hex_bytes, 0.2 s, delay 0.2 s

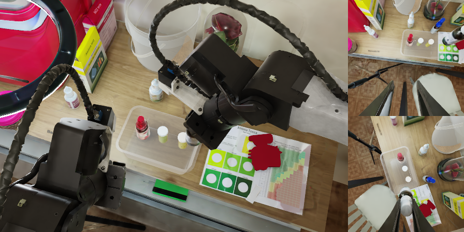R 40 615 304, -34 91 24, 59 1 81, 22. L -116 620 219, 11 84 53, 98 0 -20, 45. Camera 777, 0 89 46, 100 0 0

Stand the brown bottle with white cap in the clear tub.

87C7A788B8118077D0E167EF7F57E480181D7FB82B
